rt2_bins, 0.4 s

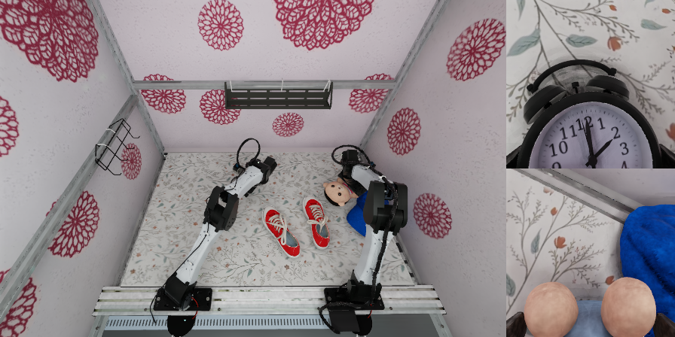R 471 -443 62, 27 -53 -80, -89 -46 1, 93. L 497 94 29, 40 42 -81, 81 -58 10, 93. Camera -122 57 890, 64 0 -77, 0 -100 0

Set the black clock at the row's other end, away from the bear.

0 128 128 128 129 129 128 0 129 130 127 129 127 128 0
